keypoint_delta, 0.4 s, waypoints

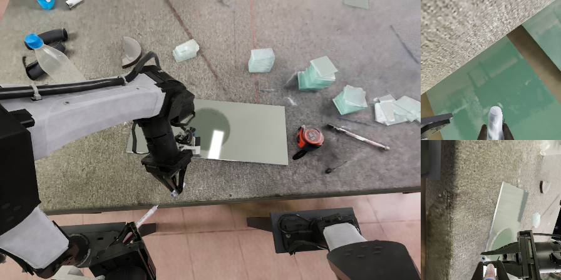R -131 405 -27, -24 69 68, -18 -72 67, 10. L -65 480 61, 21 69 -69, 83 -50 -24, 12. Camera 571, 3 93 35, 100 -3 0

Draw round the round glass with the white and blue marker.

R509508504500493507503507494 L504494503493507504513497499
